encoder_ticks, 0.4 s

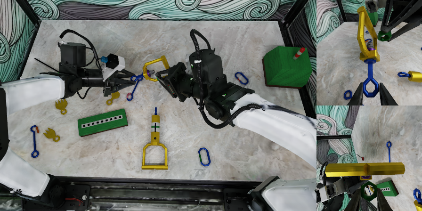R joints 35 88 51 7 -16 78, 338 -12 167, 52 71 -48, -25 -41 -88, 24. L joints -10 102 52 6 60 44, 360 90 128, 20 -92 -33, -98 -18 -8, 24. Camera -2 -18 698, 42 3 -91, 2 -100 -2
2448,3045,2627,2123,1861,2934,24,1930,3209,2642,2121,2726,2551,24

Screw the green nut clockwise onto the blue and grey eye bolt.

2445,3046,2628,2140,1867,2931,0,1930,3209,2642,2121,2726,2551,0
